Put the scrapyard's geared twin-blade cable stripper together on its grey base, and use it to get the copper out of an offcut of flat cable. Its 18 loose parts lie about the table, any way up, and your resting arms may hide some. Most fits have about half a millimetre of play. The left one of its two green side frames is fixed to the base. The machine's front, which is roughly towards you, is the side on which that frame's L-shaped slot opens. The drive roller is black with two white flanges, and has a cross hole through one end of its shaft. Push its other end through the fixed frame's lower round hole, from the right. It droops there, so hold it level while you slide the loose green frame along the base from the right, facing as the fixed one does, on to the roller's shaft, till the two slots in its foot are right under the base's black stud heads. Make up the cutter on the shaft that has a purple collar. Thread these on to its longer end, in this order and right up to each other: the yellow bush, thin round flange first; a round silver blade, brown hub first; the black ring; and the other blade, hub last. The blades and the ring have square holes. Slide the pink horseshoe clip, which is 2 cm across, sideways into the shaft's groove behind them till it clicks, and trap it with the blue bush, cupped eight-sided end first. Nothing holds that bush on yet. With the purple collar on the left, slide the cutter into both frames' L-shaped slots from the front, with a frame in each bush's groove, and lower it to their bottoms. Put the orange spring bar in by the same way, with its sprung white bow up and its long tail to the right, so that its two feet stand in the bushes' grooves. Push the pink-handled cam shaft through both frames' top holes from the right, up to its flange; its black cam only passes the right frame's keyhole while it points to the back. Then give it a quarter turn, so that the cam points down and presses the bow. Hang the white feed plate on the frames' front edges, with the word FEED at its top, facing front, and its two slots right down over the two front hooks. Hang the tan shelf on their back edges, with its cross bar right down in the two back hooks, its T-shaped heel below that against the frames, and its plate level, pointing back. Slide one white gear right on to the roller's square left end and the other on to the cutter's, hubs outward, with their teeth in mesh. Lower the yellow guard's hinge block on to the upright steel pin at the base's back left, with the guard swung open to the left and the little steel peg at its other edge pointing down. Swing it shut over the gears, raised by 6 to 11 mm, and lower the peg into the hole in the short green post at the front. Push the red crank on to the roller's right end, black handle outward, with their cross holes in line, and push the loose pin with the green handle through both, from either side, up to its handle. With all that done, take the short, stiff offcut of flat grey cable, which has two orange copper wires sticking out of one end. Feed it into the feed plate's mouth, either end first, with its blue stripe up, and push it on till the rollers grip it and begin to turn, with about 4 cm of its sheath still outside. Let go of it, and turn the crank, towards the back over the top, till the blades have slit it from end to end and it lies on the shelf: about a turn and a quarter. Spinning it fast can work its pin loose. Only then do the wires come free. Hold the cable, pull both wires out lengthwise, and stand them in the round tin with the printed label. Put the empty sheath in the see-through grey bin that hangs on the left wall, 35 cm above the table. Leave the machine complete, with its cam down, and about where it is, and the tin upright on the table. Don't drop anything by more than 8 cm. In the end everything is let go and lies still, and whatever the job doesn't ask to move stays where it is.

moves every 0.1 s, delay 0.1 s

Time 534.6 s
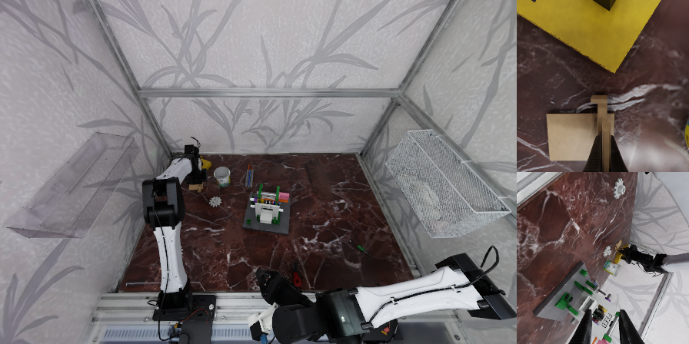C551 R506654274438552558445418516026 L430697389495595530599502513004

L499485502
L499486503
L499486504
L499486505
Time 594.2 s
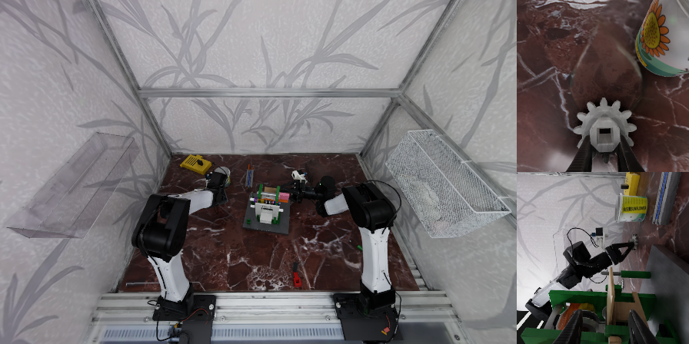C551 R530674361401498513499600503043 L452699364479586546593503537023

L500471499
L501472503504500499490
L502473509507500499490
L503473512509500498490
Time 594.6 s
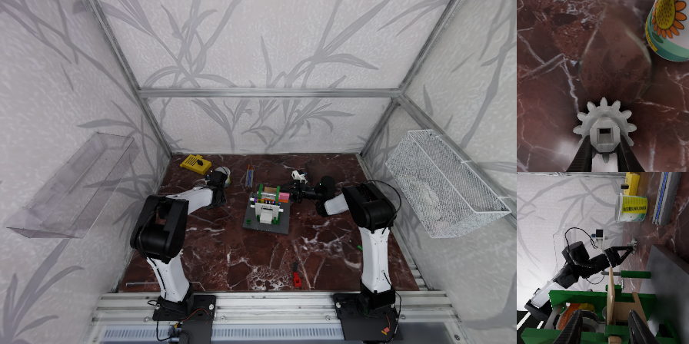C551 R530674361401498513499600503043 L451698360478589540593506537023

L503473513509500498490
L503473513510500498490
L503473514510500498490
L503473514510500498490
L503473514510500498490
L503473514510500498490
L503473514510500498490
L503473514510500498490
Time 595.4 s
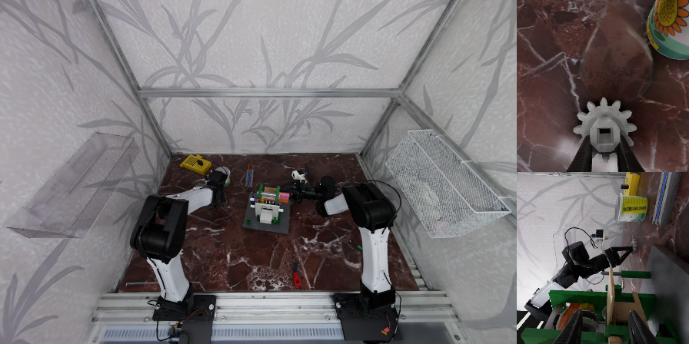C551 R530674361401498513499600503043 L451698359478589539593507536023

L503474515510500498490
L503477517510500498490
L503483515509500499490
L503487514508500499490
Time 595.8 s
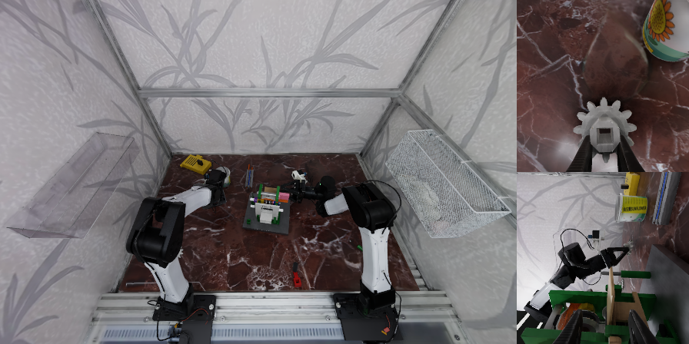C551 R530674361401498513499600503043 L452695360479589541593505536023

L502487514507500499490
L502487514508500499490
L503487514508500499490
L503487514507500499490
L503487514508500499490
L502487514508500499490
L502487514507500499490
L503487514508500499490
L503487514508500499490
L504482514507500497490
L505477513507500496490
L514480510504498486490
L521484507502496476490
L528489502499493468490
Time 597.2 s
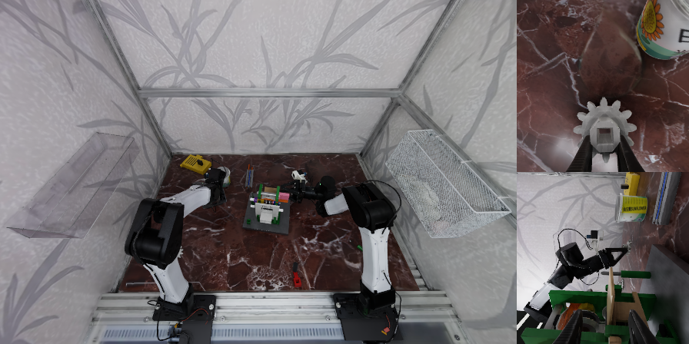C551 R530674361401498513499600503043 L455693359490592539592495538023

L532491497496492463490
L537487495494491460490
L540482496494491459490
L540475496493490459490
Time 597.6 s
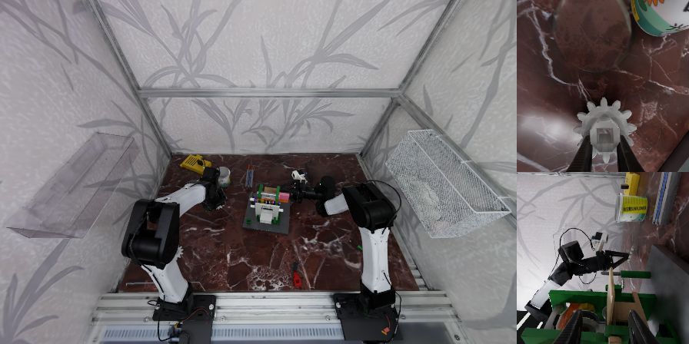C551 R530674361401498513499600503043 L463694354519594528581469550023

L539471495492490459490
L537466495490490459490
L536462495489491459490
L534457494488491459490
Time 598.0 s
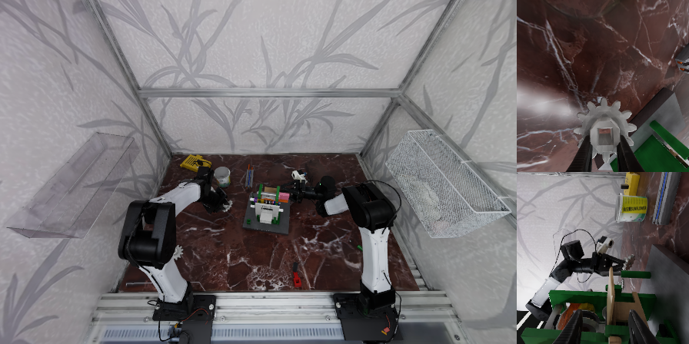C551 R530674361401498513499600503043 L470689350546587520562453562023

L532454493488492459490
L529450493487492459490
L526446494486493460490
L522447495487494463490
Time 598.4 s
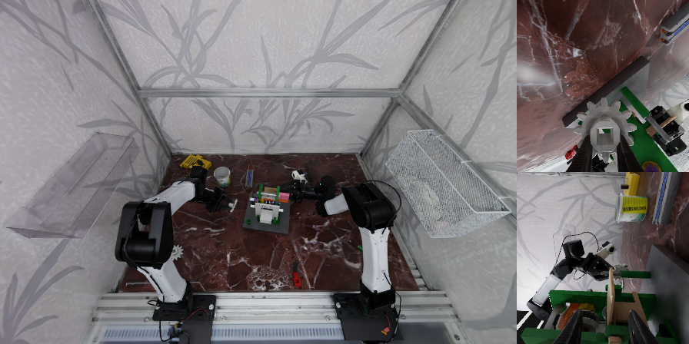C551 R530674361401498513499600503043 L478678347575565513534446577023

L520449496489495466490
L521459497493497475490
L524467498496499481490
L526477498499500488490
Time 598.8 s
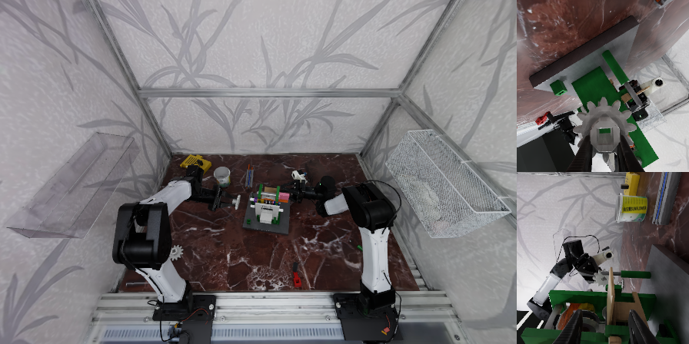C551 R530674361401498513499600503043 L481670345586550511519449584023

L528485498501500491490
L521489500502500494490
L512489503504500495490
L506488506505500495490
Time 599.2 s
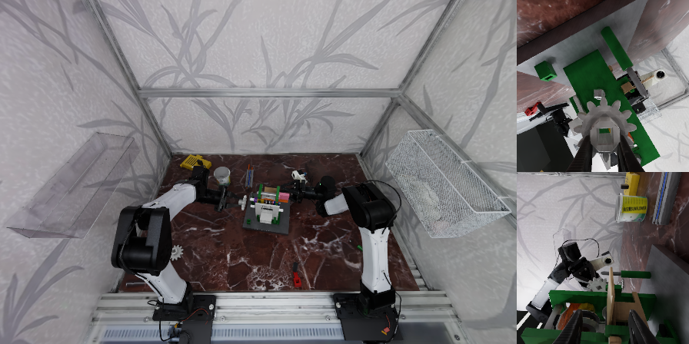C551 R530674361401498513499600503043 L488669344587548510517451585023

L503490505505500496490
L503490504504501496490
L503490503504501496490
L503491503504501496490
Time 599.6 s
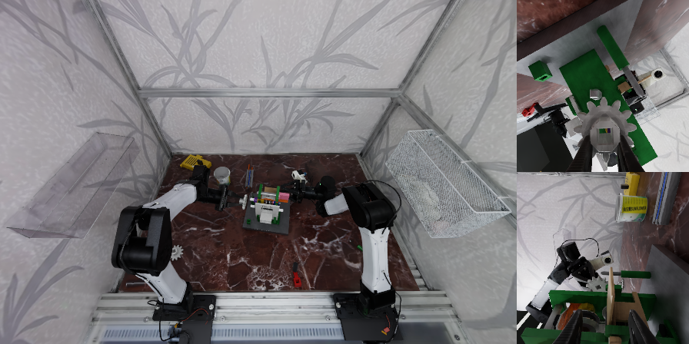C551 R530674361401498513499600503043 L488668344588547510517451585023

L503490503504501496490
L503490503504501496490
L503490503504501496490
L503491502504501496490
L503491503504501496490
L503492502504501497490
L503492502503501497490
L502493502503501497490
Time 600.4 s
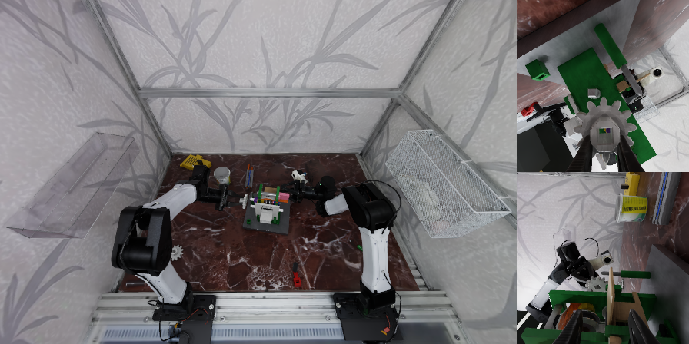C551 R530674361401498513499600503043 L488668344588546510516450585023

L502493502503501497490
L502493502503501497490
L502493502503500497490
L502493502503500498490
L502494502503500498490
L502494502503501498490
L502495501503501498490
L502495501503501498490
L502495501503501498490
L502495501503501498490
L502495501503501498490
L502495501503501498490
L502495501503501498490
L502495501503501498490
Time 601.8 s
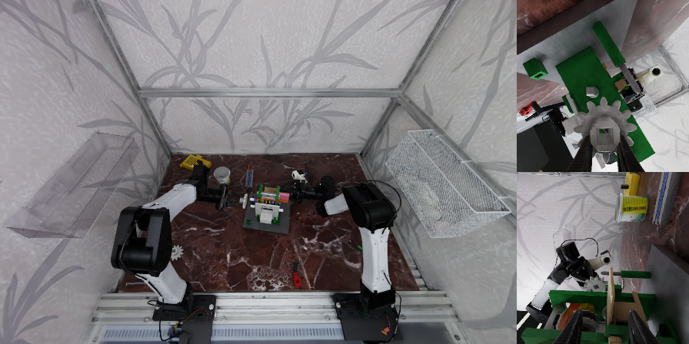C551 R530674361401498513499600503043 L489667344588545511516449585023

L502496501
L501497500
hold
hold
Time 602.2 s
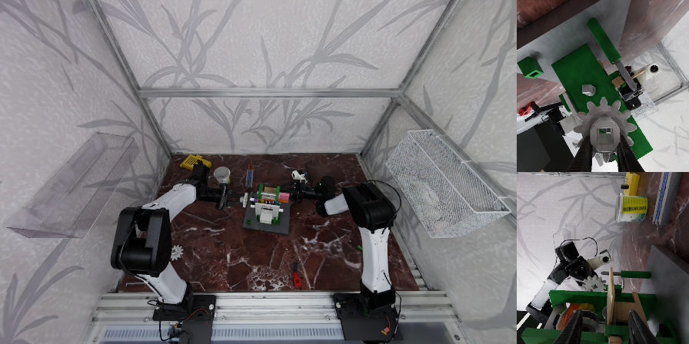C551 R530674361401498513499600503043 L489666345589544511516447584023

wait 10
L503498501501499499490
L505494501502499499490
L508494501
L509495502
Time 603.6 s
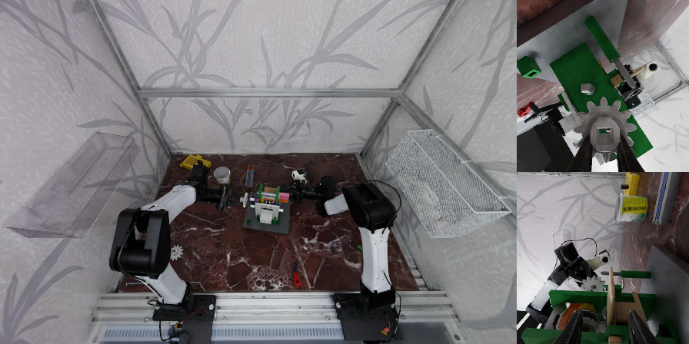C551 R530674361401498513499600503043 L490665345590543513515445582023

L507498501
L503501502
L501501502
L500501502
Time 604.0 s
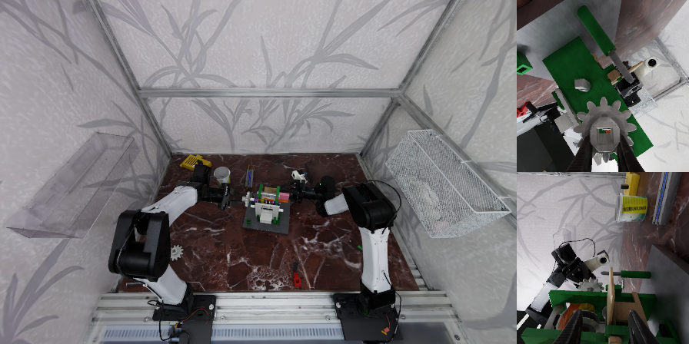C551 R530674361401498513499600503043 L491664345590542512515444582023

L500501502
L500501502
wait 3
L500501502
hold
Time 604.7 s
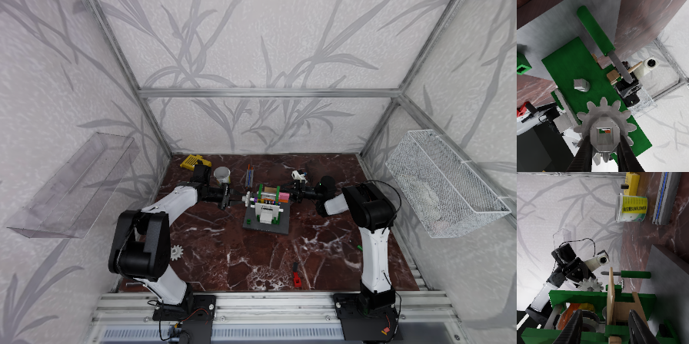C551 R530674361401498513499600503043 L491664345590542513514445582023

hold
hold
hold
hold
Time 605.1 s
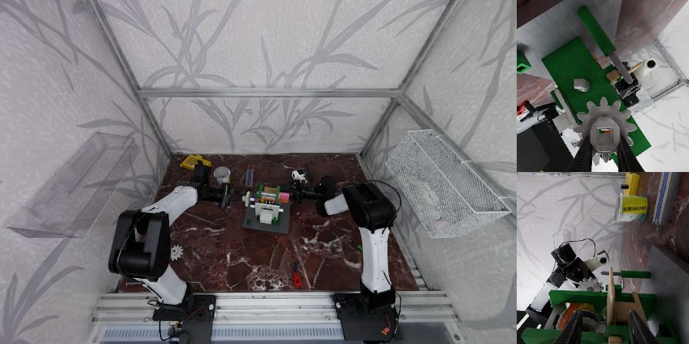C551 R530674361401498513499600503043 L491664345590542513514446583023

hold
hold
hold
hold
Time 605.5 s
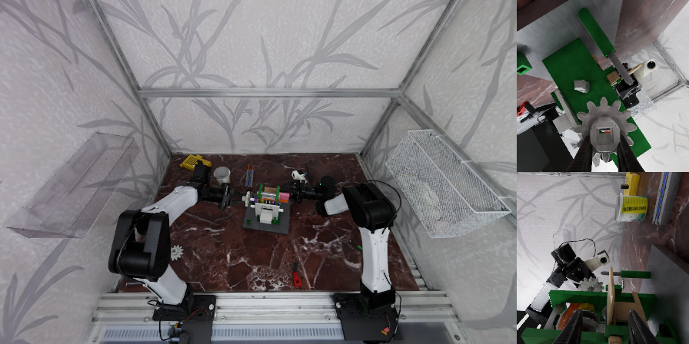C551 R530674361401498513499600503043 L491664345589543513514445583023

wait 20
L501501499500499499490
L503501498
L505501497501499497490
L505503495501500497490
L505502494502501497490
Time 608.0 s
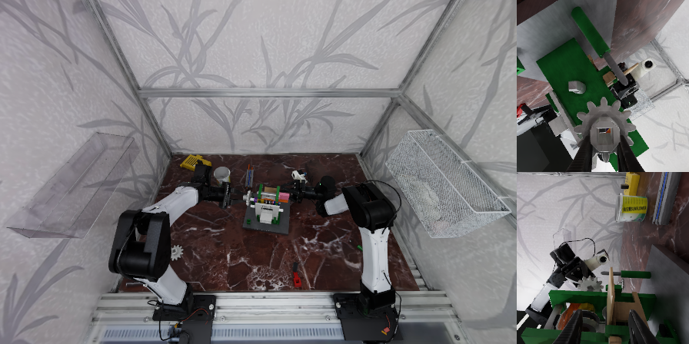C551 R530674361401498513499600503043 L492665346590542514513444582023

L505498495504502498490
L506498495501501499490
L507498494498500500490
L506498493
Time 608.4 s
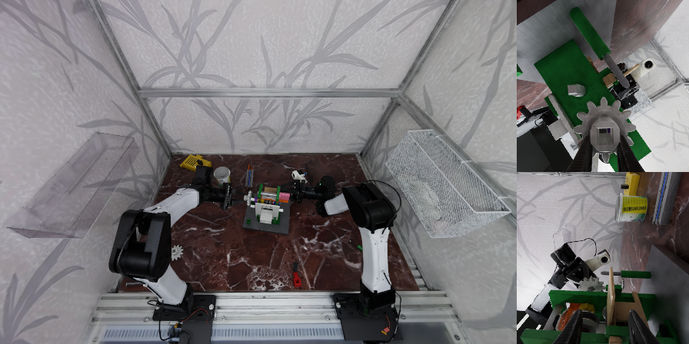C551 R530674361401498513499600503043 L493665346590541515512444582023

L505498493
L505497493
L505497493
L505497493
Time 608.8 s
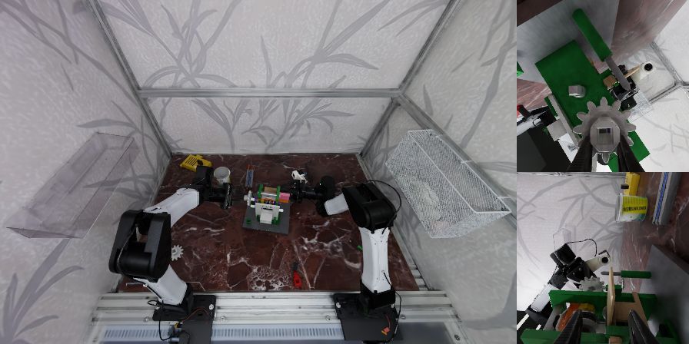C551 R530674361401498513499600503043 L493665346589542515511445583023

L506497493
L506497493
L505497493
L505497493
L505497493
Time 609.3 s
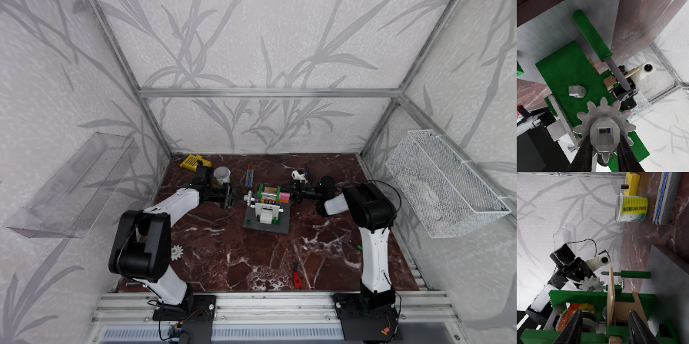C551 R530674361401498513499600503043 L493665346589543516511445583023

L505497492
L505497493
L505497493
L505498493
L505498493500502498490
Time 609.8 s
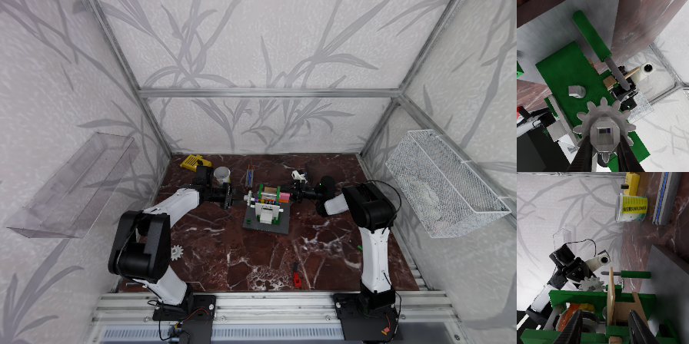C551 R530674361401498513499600503043 L493665346589543516512445583023

L501498493
L496497494
L493497494
L490497495
L489496496
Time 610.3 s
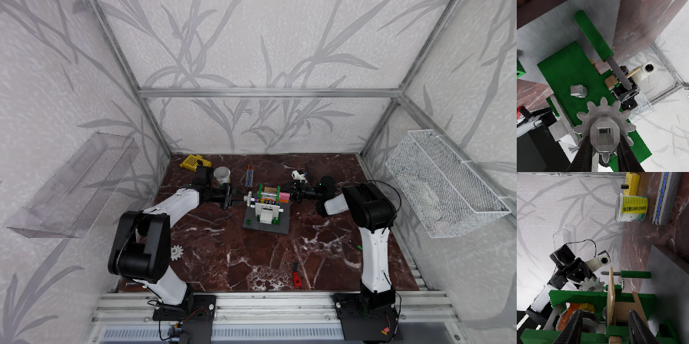C551 R530674361401498513499600503043 L493666345589543514513445583023

L490495498
L492495500
L495496501
L497496501
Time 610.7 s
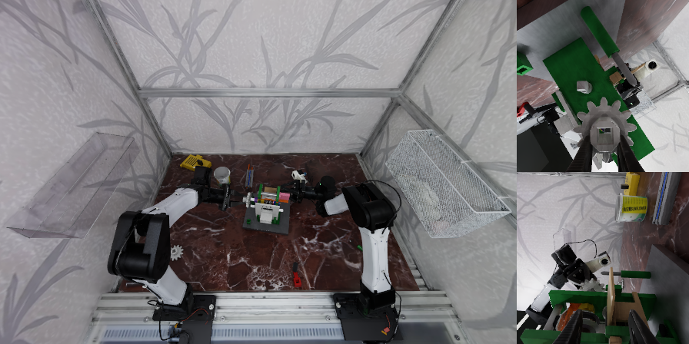C551 R530674361401498513499600503043 L492665344590542513513446583023

L499496501
L500496501
L501496501
L501496501
L500497500
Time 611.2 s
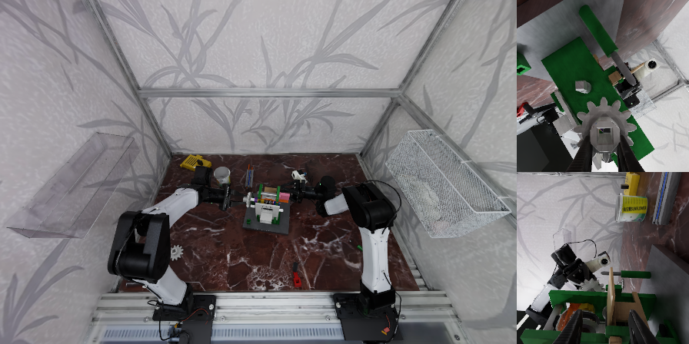C551 R530674361401498513499600503043 L493665344590542514513445583023

L498497500
L498498500
L497499500
L496499500
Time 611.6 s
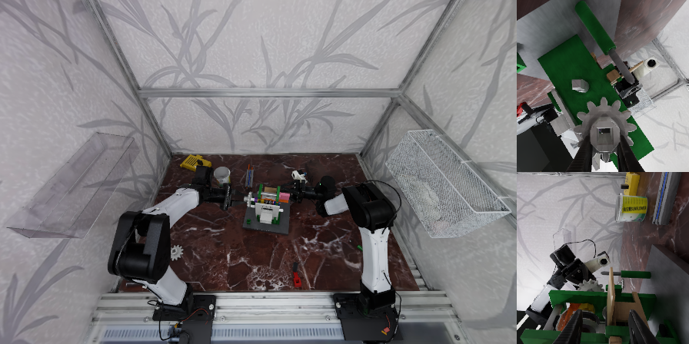C551 R530674361401498513499600503043 L493664344590542514513444582023

L496499500
L496499500
L496499500
L496499500
L497499499
L498500499
L498501499
L498501499
L498501499
L498501499
L498501499
L498501499
L498501500
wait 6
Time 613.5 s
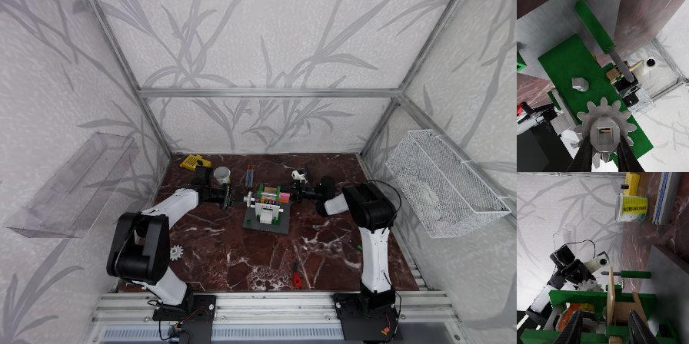C551 R530674361401498513499600503043 L493664344590541514513445582023

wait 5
L502501499
L503501500
L504501500
L505500500
L507500501501499500490
L507500501
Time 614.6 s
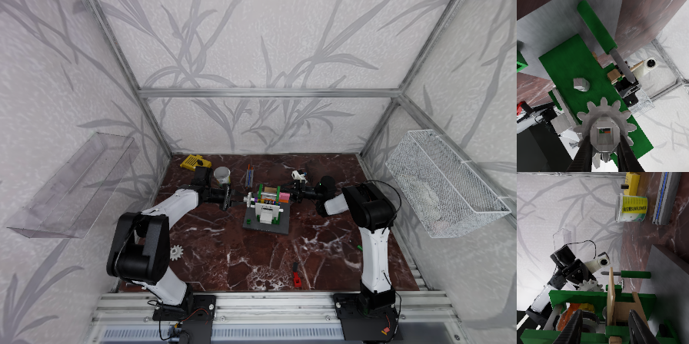C551 R530674361401498513499600503043 L493665344590541515511446583023

L506499501
L505499501
L505499501
L504499500
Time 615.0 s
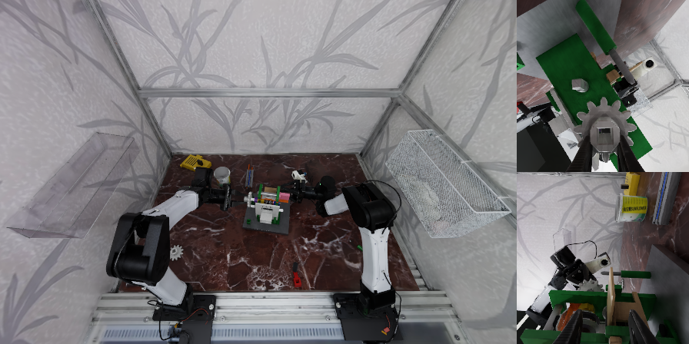C551 R530674361401498513499600503043 L493664344590540515510445583023

L504499500
L504499500
L504500501
L503500500
L503500501
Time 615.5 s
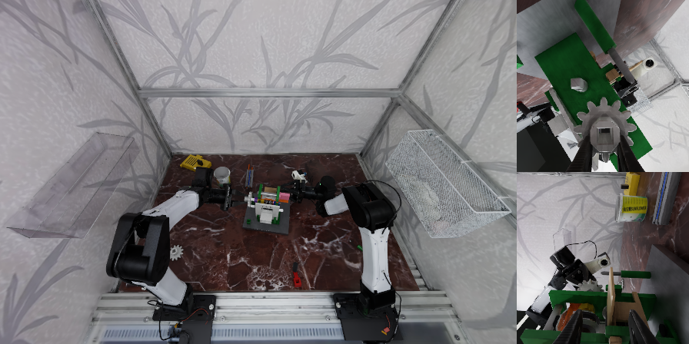C551 R530674361401498513499600503043 L494664344590540515510445583023

L502501501
hold
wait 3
L503501500501500500490
L503501500502500499490
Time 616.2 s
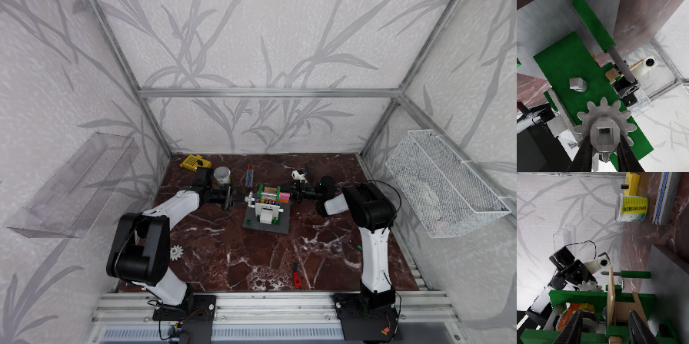C551 R530674361401498513499600503043 L494664344590540515511445583023

L504501500503500500490
L505500500503501501490
L505500500501501502490
L505500500499500503490
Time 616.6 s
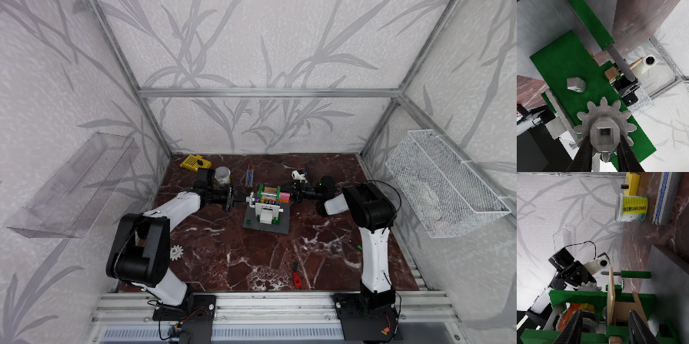C551 R530674361401498513499600503043 L496664344590540515511442581023

L505501500497499502490
L505501500497498501490
L503501501497498500490
L502501501
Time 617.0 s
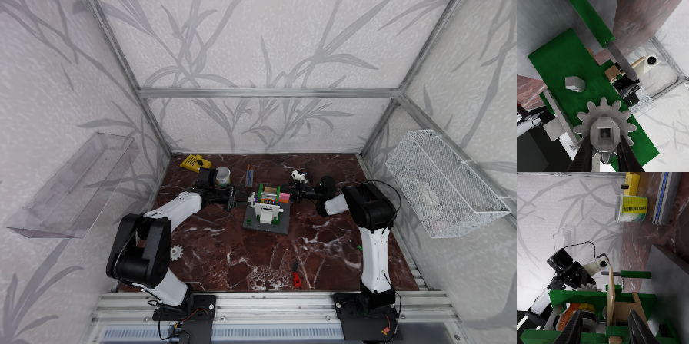C551 R530674361401498513499600503043 L497664344590541515511444582023

hold
hold
hold
L502501500
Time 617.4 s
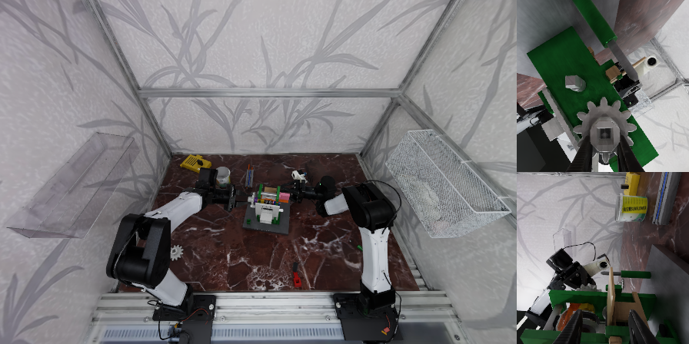C551 R530674361401498513499600503043 L497664344590541516511445583023

L503501500
L504501499
L505501499
L505501499
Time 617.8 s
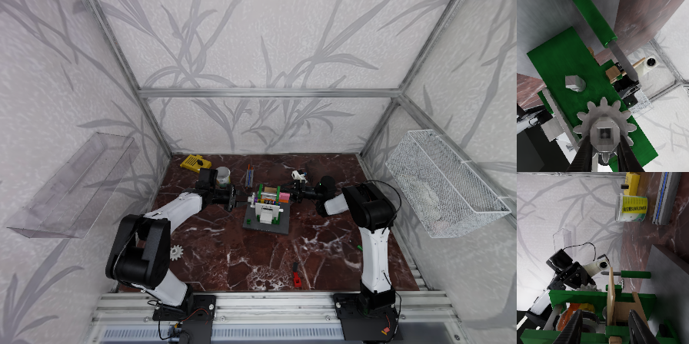C551 R530674361401498513499600503043 L497664344590541517510445583023

L505501499
L505501499
L505501499
L505501499
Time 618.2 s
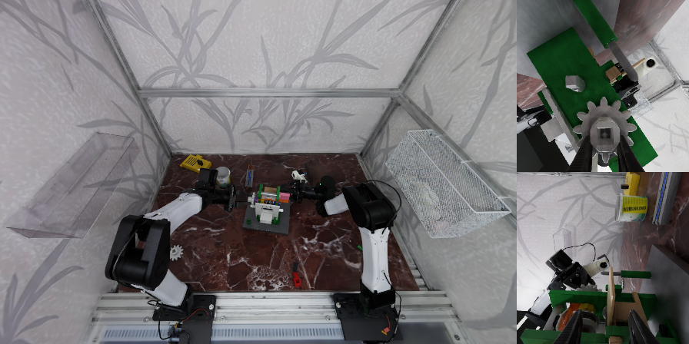C551 R530674361401498513499600503043 L497664344590541517509445583023

L504501499
L504501499
L504501499
L504501499
L504501499
L504501499
L504501499
L504501499
L504501499
L504501499
L501501500500501500524
L499502500499499500524
L498502500499499500517
L498502499
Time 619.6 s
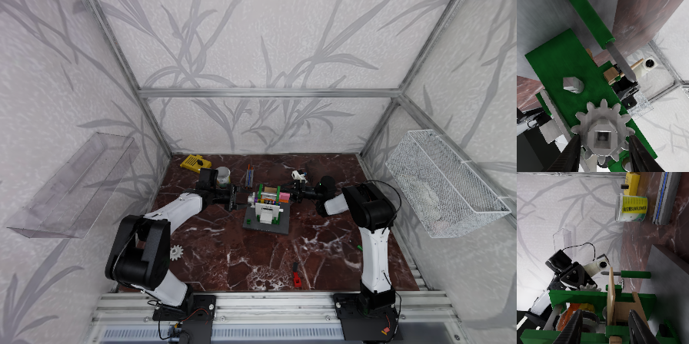C551 R530674361401498513499600503043 L497664344589541518509444582045

L498501499
L498501498
L498501498
L498501498
L498501498
L498501498
L498501498
L498501499
L498501499
L498501499
L498501499
L487496496
L475492494
L467501490499496509500
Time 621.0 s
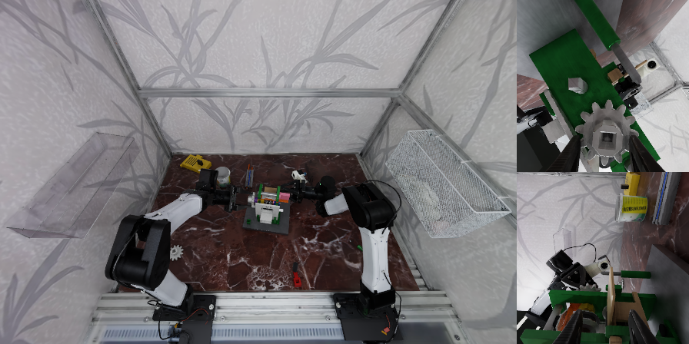C551 R530674361401498513499600503043 L495665343589542516509448585045

L463510490502493517500
L463524486502491527500
L459538483501489533500
L451546481499488538500
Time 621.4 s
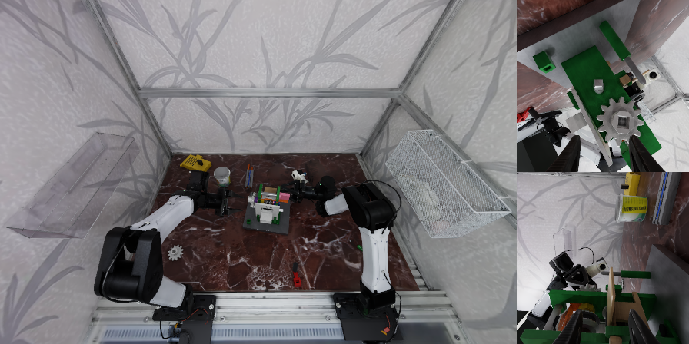C551 R530674361401498513499600503043 L486669338579557522512449585045

L445546481499488540500
L440542479500489542500
L436539477499490543500
L432534473499491543500
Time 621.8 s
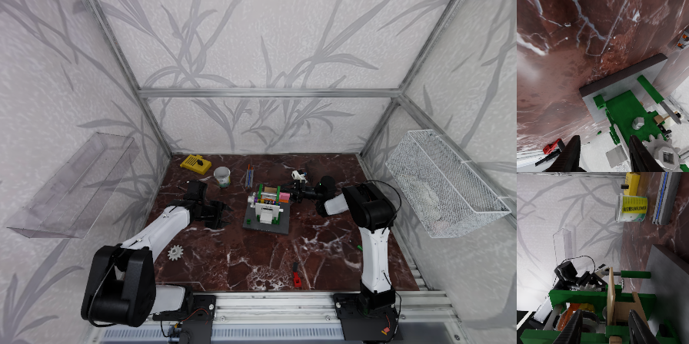C551 R530674361401498513499600503043 L472681329551581527521458588045

L429530471498492544500
L427525468497493544500
L426520466496494545500
L425514464494495545500
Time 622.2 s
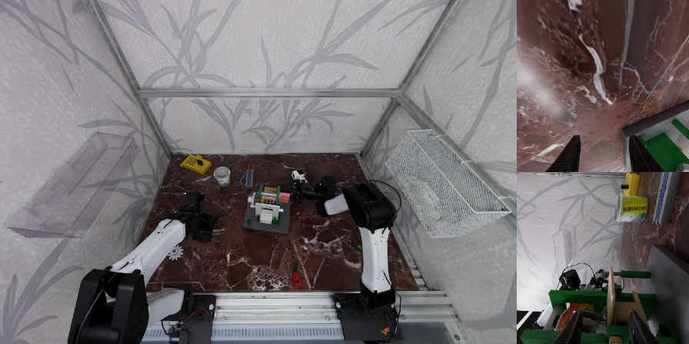C551 R530674361401498513499600503043 L456689319516595527529469591045

L425509461493496545500
L427503461493497544500
L429498461492498544500
L438494466492499539500
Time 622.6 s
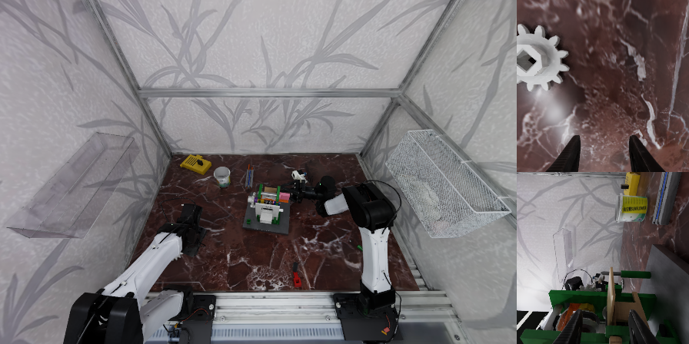C551 R530674361401498513499600503043 L438693308480595523535485592045

L446491471493499535500
L461491481495500525500
L473492489496500518500
L481493495497500512500
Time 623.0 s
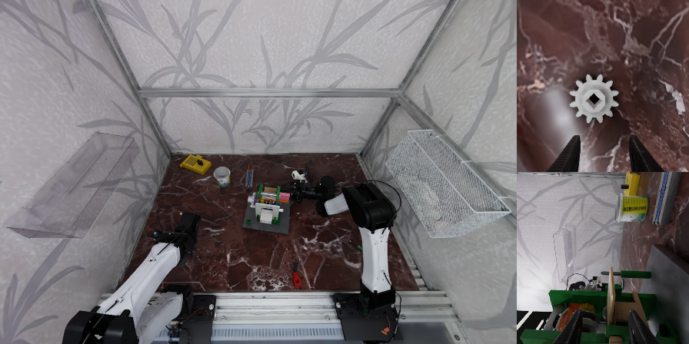C551 R530674361401498513499600503043 L428692302460589520537496593045

L485494496497499509500
L487495496497499508500
L488495496497499507500
L488495497497500507500
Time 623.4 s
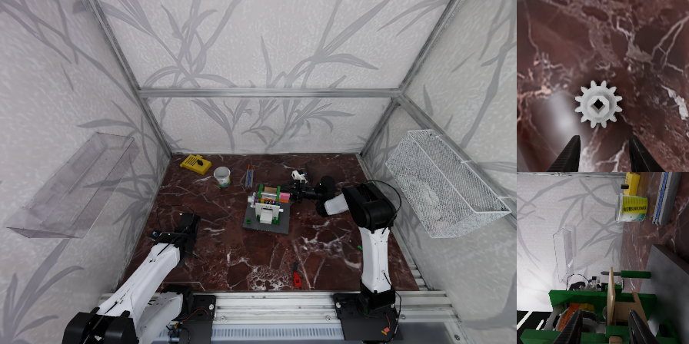C551 R530674361401498513499600503043 L428691302458589520537497593045

L489495497497500507500
L489495497498500507500
L489495497498499507500
L489495498498499507500
L489495497498499507500
L489495498498499507500
L489495498498499507500
L490496498498499507500
L490496497498499507500
L490496497498499506500
L486503499498499506491
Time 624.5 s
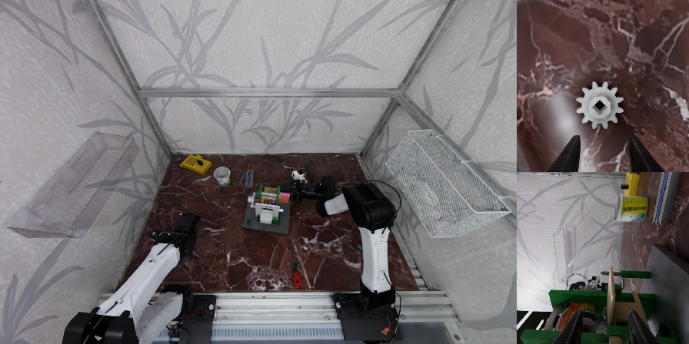C551 R530674361401498513499600503043 L427691302457588519537498593045

L483508501499499506491
L482512503499498506495
L485507504499499506500
L487505507500500505500
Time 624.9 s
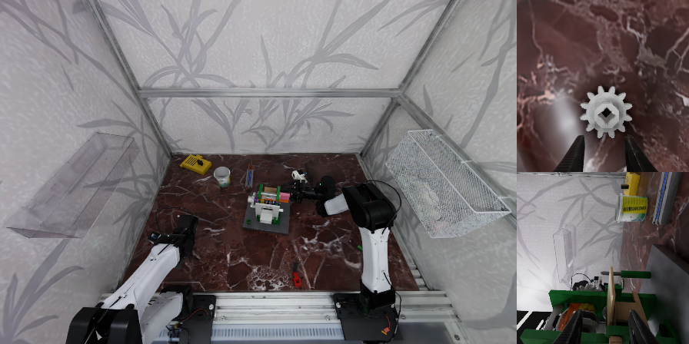C551 R530674361401498513499600503043 L425695301456588516535500594037

L487504507501500505500
L487505504500500505500
L488505503500500505500
L488504503500501505500
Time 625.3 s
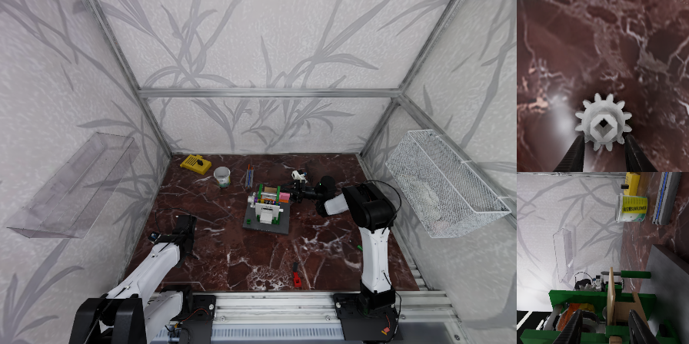C551 R530674361401498513499600503043 L423698302456588518535498594037

L488505503500501505500
L488505503499501504500
L490503503499500504500
L492500502499500504500
